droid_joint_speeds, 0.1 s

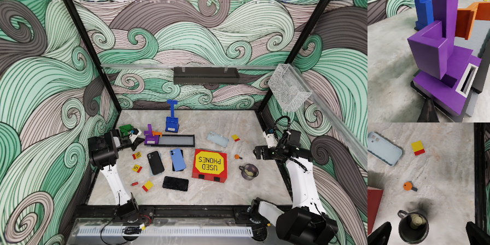R joints -20 64 58 -54 -11 -21, 266 -367 189, 52 2 -85, 6 -100 1, 93. L joints 24 126 67 -8 62 64, 439 333 21, 52 -74 -42, -82 -58 1, 0. Camera -120 60 894, 64 0 -77, 0 -100 1

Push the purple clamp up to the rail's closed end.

[0.00, 0.00, 0.00, 0.00, 0.00, 0.00, 0.00, -0.23, -0.13, -0.30, 0.50, -0.14, -0.40, 1.00]
